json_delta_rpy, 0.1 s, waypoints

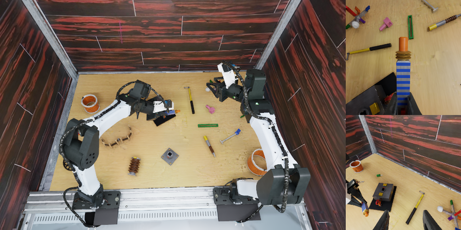R 400 -196 324, 71 62 -33, 64 -76 -7, 42. L 365 2 140, 13 -72 -69, -98 2 -21, 15. Camera -108 -8 936, 50 -3 -86, -3 -100 1

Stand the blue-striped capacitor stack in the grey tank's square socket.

{"right": {"position": {"x": -14.0, "y": 12.8, "z": 14.9}, "rotation": {"roll": -2.4, "pitch": -15.3, "yaw": 11.9}, "grip": 0.44}, "left": {"position": {"x": 7.2, "y": 2.6, "z": 59.8}, "rotation": {"roll": -7.7, "pitch": -11.4, "yaw": -5.6}, "grip": 0.00}}
